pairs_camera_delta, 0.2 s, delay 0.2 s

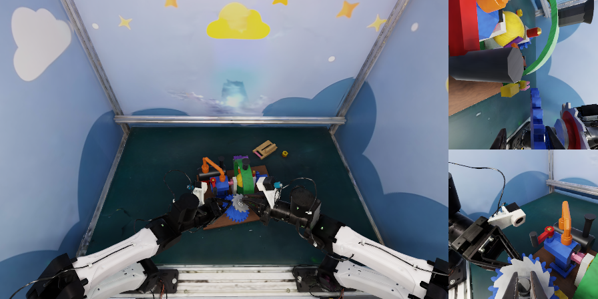R 72 161 709, -89 -21 41, 46 -54 71, 12. L 6 198 763, 78 -13 61, 43 -60 -68, 36. Camera 879, 2 -64 -77

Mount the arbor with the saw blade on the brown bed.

R: position x=+0 y=+0 z=+0 rotation rx=+0.1 ry=-0.1 rz=+0.0 grip=-12 | L: position x=+5 y=-15 z=-10 rotation rx=+1.8 ry=+1.3 rz=-1.7 grip=-1
